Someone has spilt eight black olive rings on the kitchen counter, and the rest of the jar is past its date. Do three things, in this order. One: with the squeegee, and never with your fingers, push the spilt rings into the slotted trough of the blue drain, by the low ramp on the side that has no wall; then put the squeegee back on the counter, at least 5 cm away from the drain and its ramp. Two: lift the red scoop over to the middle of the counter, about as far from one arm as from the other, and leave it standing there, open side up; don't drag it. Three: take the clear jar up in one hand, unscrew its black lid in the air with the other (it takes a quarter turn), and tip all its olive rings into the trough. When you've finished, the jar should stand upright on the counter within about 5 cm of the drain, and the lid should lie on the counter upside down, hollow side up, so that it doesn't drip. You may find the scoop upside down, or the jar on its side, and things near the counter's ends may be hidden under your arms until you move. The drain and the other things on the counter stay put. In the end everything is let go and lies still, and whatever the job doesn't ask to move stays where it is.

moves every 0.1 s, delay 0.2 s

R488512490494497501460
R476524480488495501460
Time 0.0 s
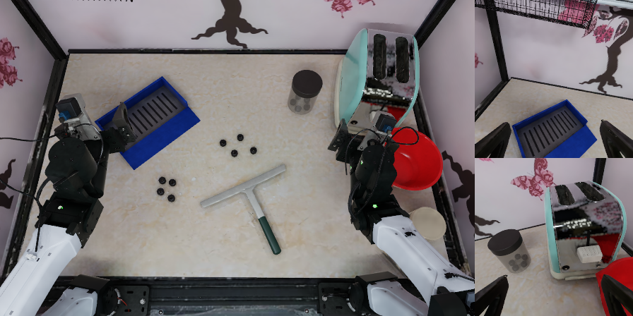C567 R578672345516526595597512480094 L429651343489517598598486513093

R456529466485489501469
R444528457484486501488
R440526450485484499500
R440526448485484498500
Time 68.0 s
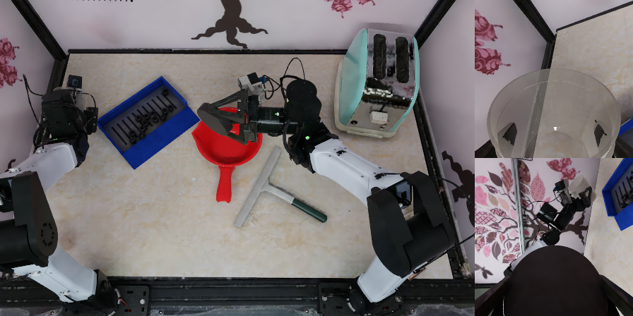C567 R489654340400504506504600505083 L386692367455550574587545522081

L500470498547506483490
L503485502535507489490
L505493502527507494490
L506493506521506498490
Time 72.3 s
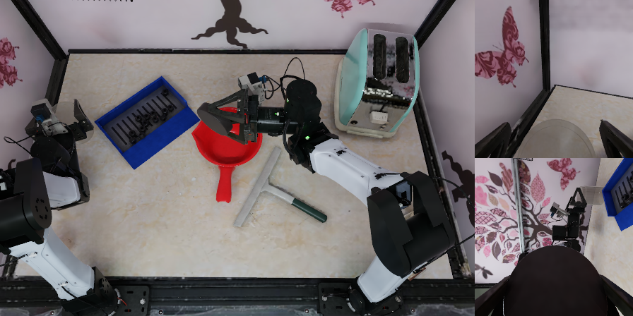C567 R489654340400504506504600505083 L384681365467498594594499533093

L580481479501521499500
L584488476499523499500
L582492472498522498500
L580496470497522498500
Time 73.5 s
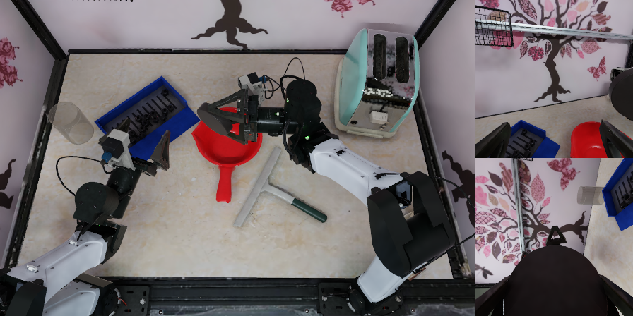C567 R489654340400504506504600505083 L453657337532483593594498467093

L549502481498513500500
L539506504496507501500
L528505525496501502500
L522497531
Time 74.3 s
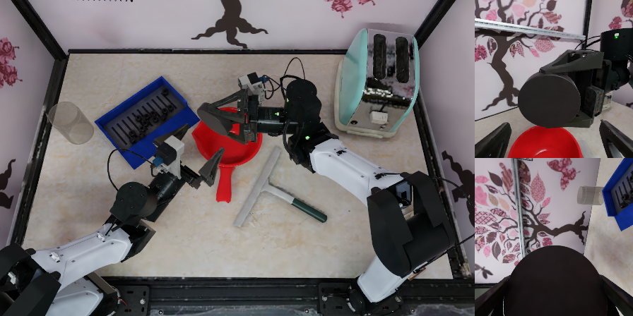C567 R489654340400504506504600505083 L485656330558484580580497440093

L499497503
L499497502
L499497502
L499497502
L499498502
L499498502
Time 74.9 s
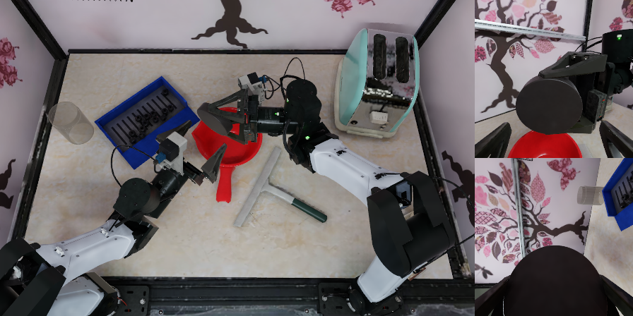C567 R489654340400504506504600505083 L486655332558484580580497441093

hold
hold
hold
hold
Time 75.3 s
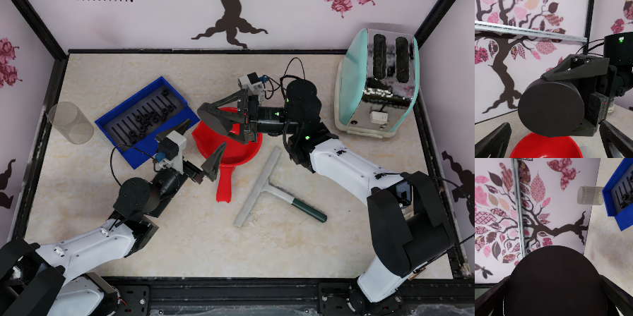C567 R489654340400504506504600505083 L486654332557483580581497442093

hold
L500502503
L500503506501501500500
L500503506
L499501503
L500498500
L501496498
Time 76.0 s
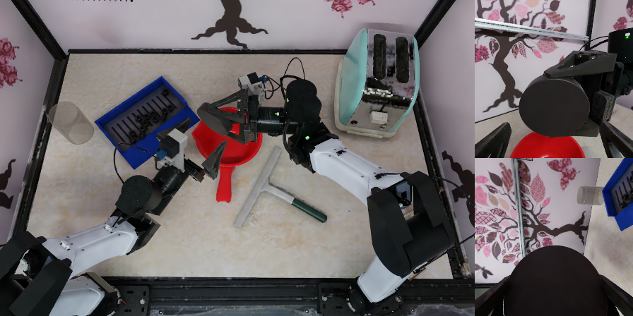C567 R489654340400504506504600505083 L486656334557483581581497442093

L504497503
L507498508
L509497512
L510499513
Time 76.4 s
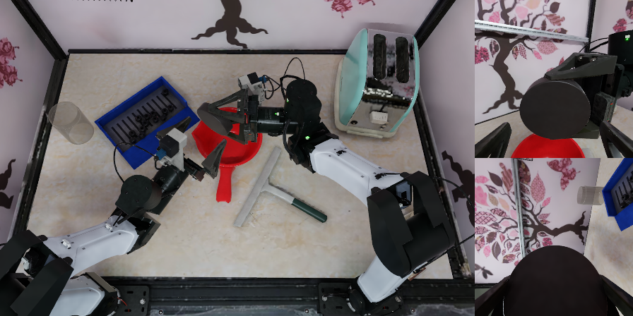C567 R489654340400504506504600505083 L486655335557482580581497442093

L508498512
L508499511
L505502507
L503505504
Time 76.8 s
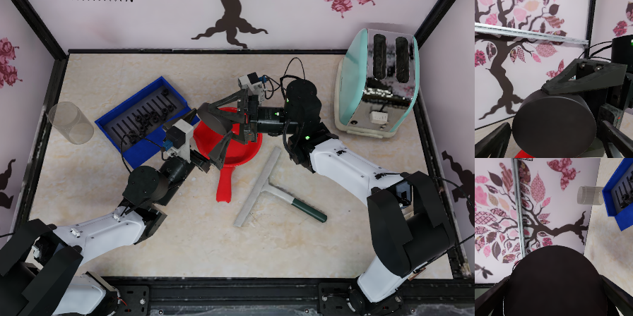C567 R489654340400504506504600505083 L489653339557480580581497442093

L501508501497500502500
L501508501497500502500
L501508501497500502500
L500507501
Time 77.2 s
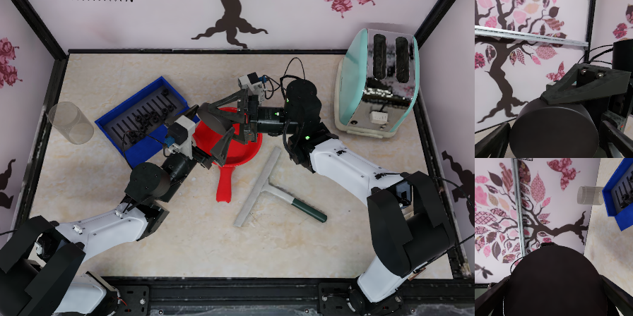C567 R489654340400504506504600505083 L490652340557479580581497441093

L500505500
L500503500
hold
hold
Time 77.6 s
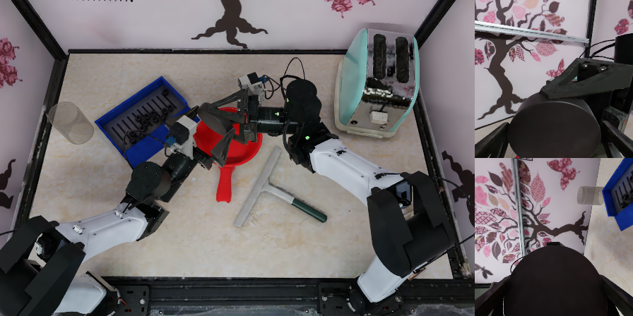C567 R489654340400504506504600505083 L490654340557482580581497442093

hold
hold
hold
L500499499501500499460
L500499499501500499460
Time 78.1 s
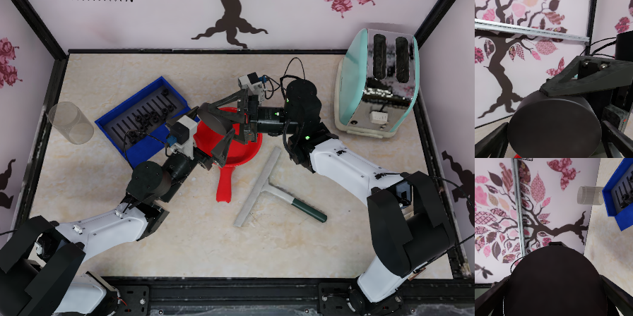C567 R489654340400504506504600505083 L490654340557483580581497442093

R500500500500500501514 L500499499501501499460
R500500500500500501511 L500499499501501499460
R500500500500500501510 L500499499501501499460
hold
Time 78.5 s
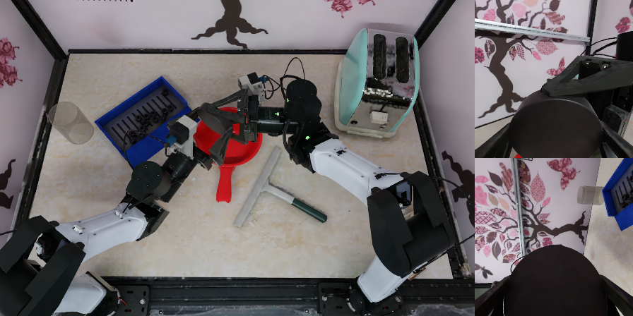C567 R489654340400504506504600505087 L490654340557483580581497442083

R500502500
R500503500 L499502500
R500504500 L499503500
R514503499499504499500 L500503500
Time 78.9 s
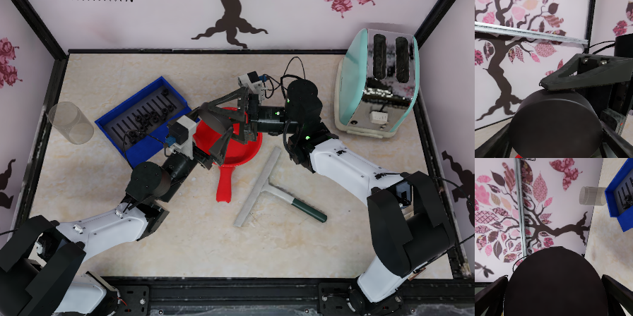C567 R489653340400503506503600506092 L491653340558481580581496441083

R528502499499507499500 L500502501
R544501497499511499500
R555494499500514500500
R556492498501515500500 L493528493485499510490
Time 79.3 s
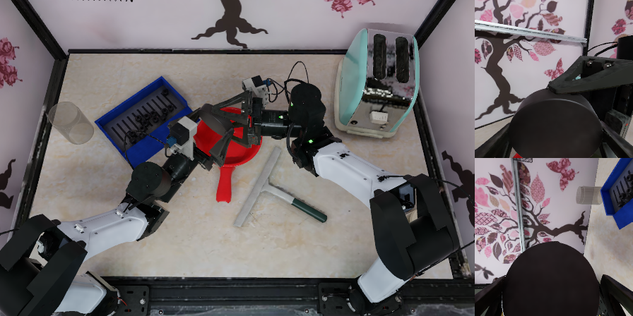C567 R493655339400504509504600503092 L491654340558482579580497440083

R553493497501514500500 L488558486470499520490
R545495497501512500500 L481564475463499525490
R539498498500510500500 L478559469463499526490
R527500498499507500500 L474559464463499526490
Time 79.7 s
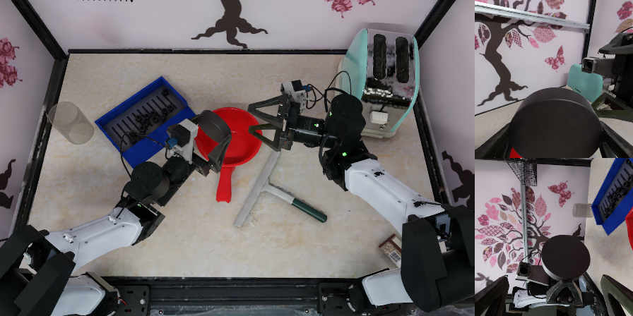C567 R511652338403503525504600504092 L489660337559497581581496441083

R519502498499505500500 L472560461461499527490
R510502497 L470558457460499528490
R505502497 L467551454460499529490
R503501497 L464548450459499530490
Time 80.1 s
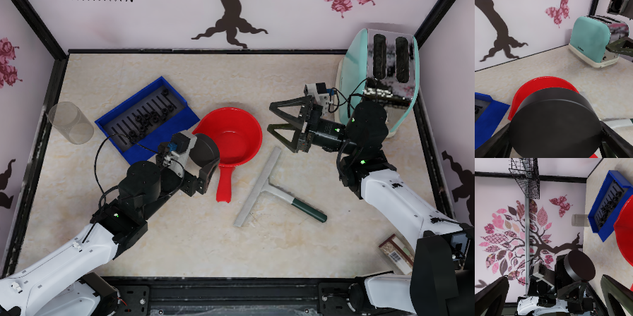C567 R520652339406502533504600504092 L483671329556530577582495443083

R502500497 L462547446457499531490
R502500497 L461546446456500532490
R501500498 L462546447456500532490
L466545454459500530490
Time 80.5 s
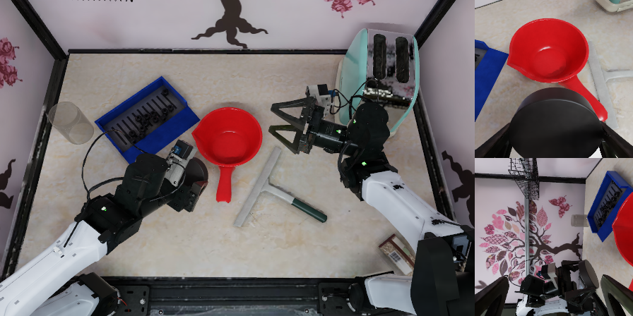C567 R521652338406503534504600504092 L474683316541571557584495445083

R500502500 L470539460464501527490
R500502500 L477534471473501521490
L483529480481501516490
L488528486488501510490
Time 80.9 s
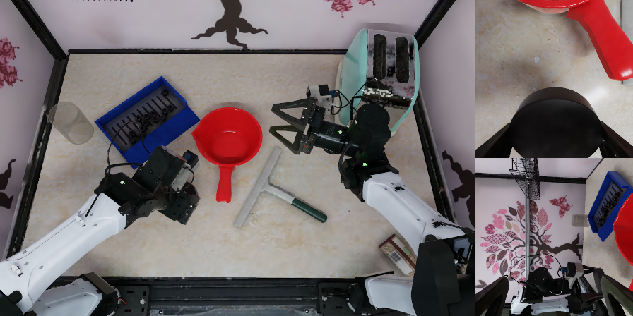C567 R521652338406502534504600504092 L467696306519595524585497447083

L491528491493501507490
L491531490495502506490
L490534488495502506490
L491528489495502505490
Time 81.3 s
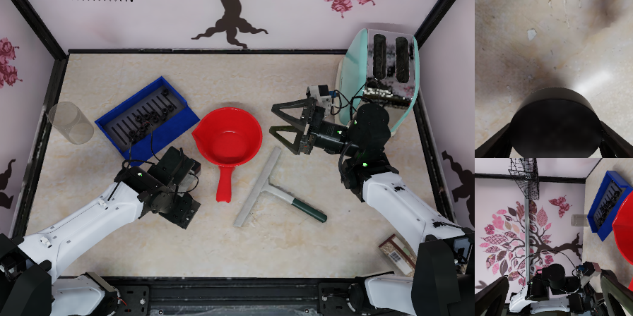C567 R521652338406503534504600503092 L465706303510599513585498448083

L492520490496502504490
L494510493498502503490
L495505494498502503490
L495502494497502503490
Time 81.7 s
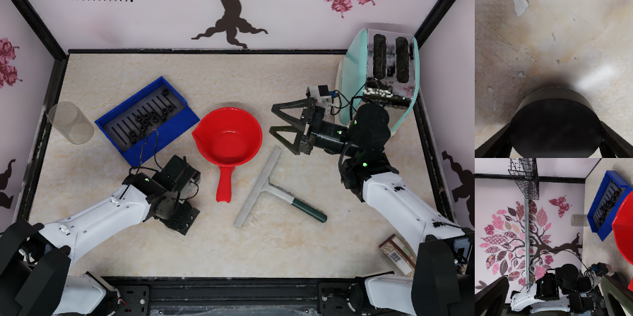C567 R521652338406503534504600503092 L463714301507599509585498448083

L495502493497502504490
L494502493497502504490
L494502493497502504490
L494501493497502504514
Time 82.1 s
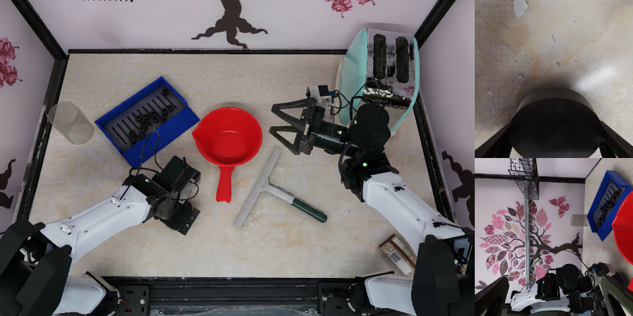C567 R521652338406503534504600503092 L463715301508599510585498448083

L494501493497501504511
L495501494497501503510
L498500497
L501498501
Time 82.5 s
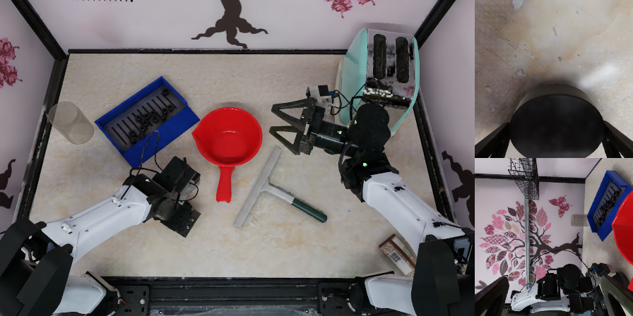C567 R521652338406503534504600503092 L462715300505600508585499447092

L502498502
L503498503
L505481506508500495500
L506465508514500491500
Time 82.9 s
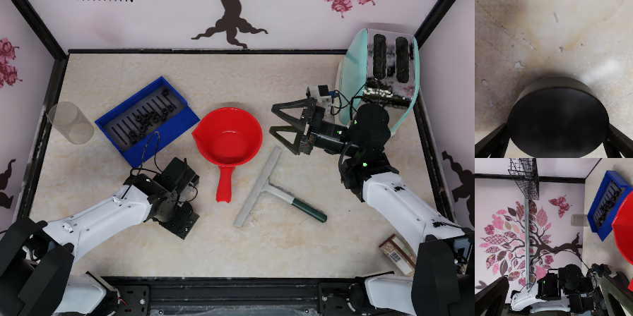C567 R521652338406503534504600503092 L461716299504600506585500447093

L508444513522499485500
L509433514526499482500
L507442509522499484500
L505453506518499487500
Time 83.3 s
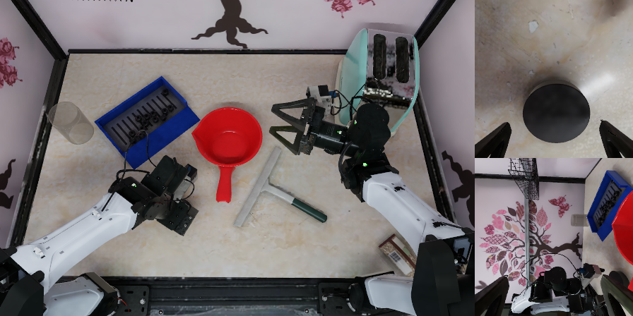C567 R521652338406503534504600503092 L463704302515597522584499446093

L503470504512499492500
L502478504509499494500
L502486503506499496500
L502491503504499496500
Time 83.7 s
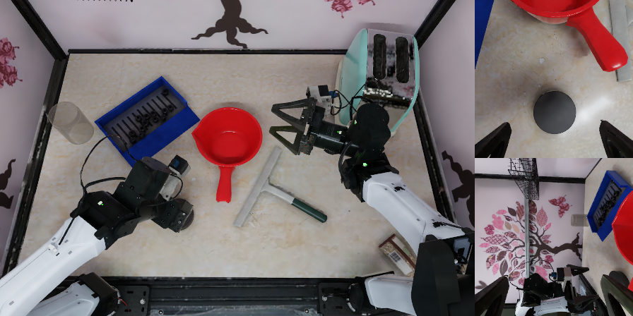C567 R521652338406503534504600503092 L465690304526588539584499446093

L503493503503499497500
L503494503503500497500
L503494503503500497500
L503493503503500497500
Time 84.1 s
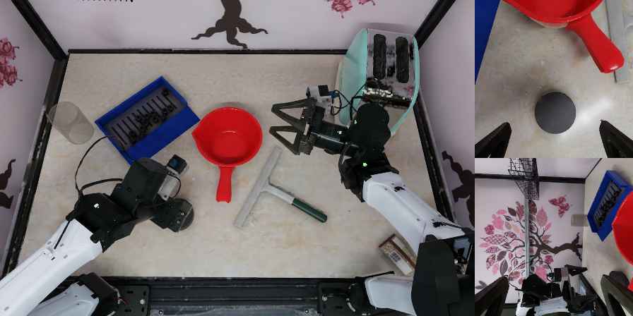C567 R521652338406503534504600503092 L464688305527587540584499446093

L503494503503500497500
L503495503502500497500
L503497503
L502499502
L502499501
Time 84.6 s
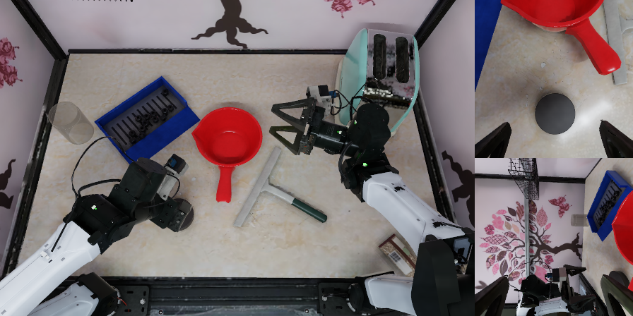C567 R521652338406503534504600503092 L465687305528586542584499446093

hold
hold
hold
hold
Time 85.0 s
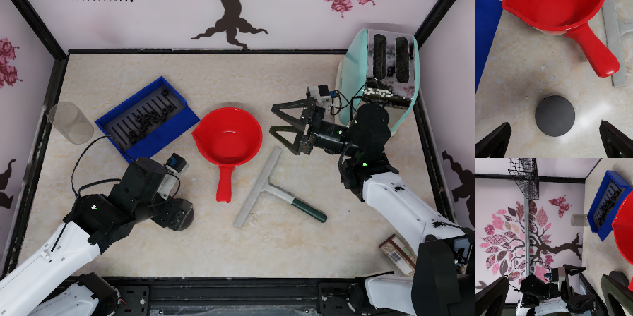C567 R521652338406503534504600503092 L465687305529586543584499446093

hold
hold
hold
hold
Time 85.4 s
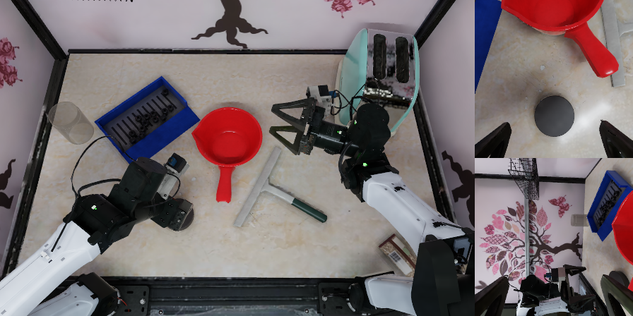C567 R521652338406503534504600503092 L465687305529586543584498446093

hold
hold
hold
hold
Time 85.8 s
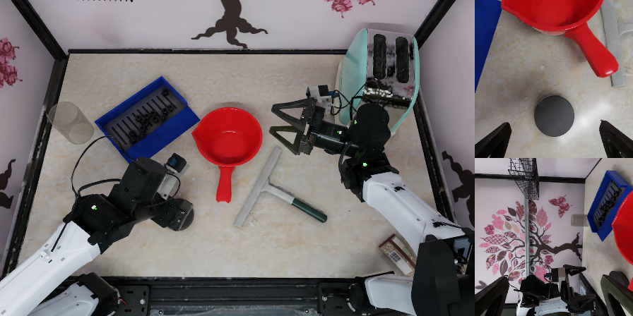C567 R521652338406503534504600503092 L465687305529586543584498446093

hold
hold
hold
hold
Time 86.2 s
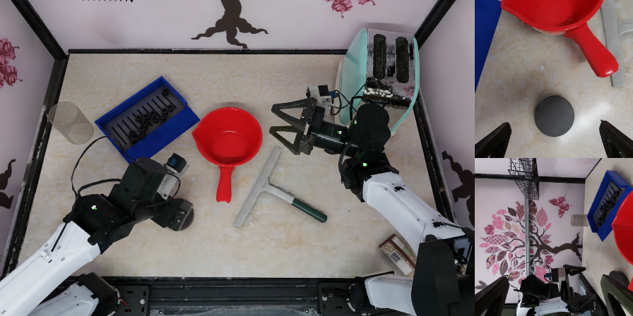C567 R521652338406503534504600503092 L465687305529586543584498446093

done
